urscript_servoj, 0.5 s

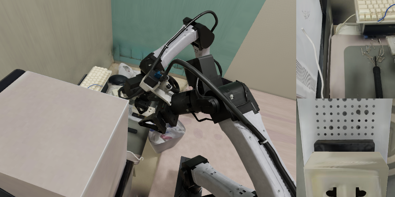R joints 50 114 87 -58 9 56, 270 13 65, 17 -2 -98, -10 -99 0, 46. L joints -50 42 68 -70 -39 -32, 189 217 315, 84 -2 -54, -2 -100 1, 92. Camera 99 542 722, 18 -66 -73, -96 -28 1
servoj([0.8769, 1.9843, 1.5129, -1.0122, 0.1591, 0.9780]) # right
rq_move(128) # right
servoj([-0.8654, 0.7414, 1.1850, -1.2155, -0.6735, -0.5528]) # left
rq_move(0) # left

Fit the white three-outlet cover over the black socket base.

servoj([0.8793, 1.9962, 1.4873, -0.9655, 0.1624, 0.9621]) # right
rq_move(159) # right
